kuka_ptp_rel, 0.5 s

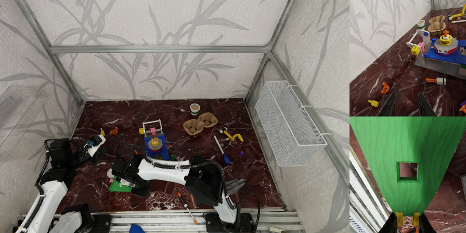R joints 71 117 91 -65 0 -4, 126 60 74, 0 0 -100, 97 -25 0, 28. L joints 11 49 28 -9 44 43, 283 232 200, 73 -58 -36, -68 -65 -33, 31. Camera -121 -72 892, 63 0 -78, -1 -100 0

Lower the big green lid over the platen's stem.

R: PTP_REL {A1 -6.76, A2 -4.06, A3 0.41, A4 -1.64, A5 1.96, A6 0.90}
R: GRIP(0.0)
L: PTP_REL {A1 -6.47, A2 -0.65, A3 -4.46, A4 11.76, A5 -4.80, A6 3.28}
L: GRIP(31.6)
